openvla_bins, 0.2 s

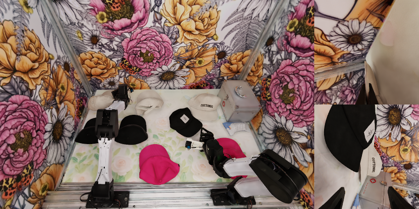R 262 172 883, -6 -52 85, -4 -85 -52, 69. L -314 -82 1121, -58 -30 76, 22 84 50, 4. Camera 866, -1 -65 -76

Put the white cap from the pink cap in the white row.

128 128 128 128 128 128 191 128 128 128 128 128 128 9
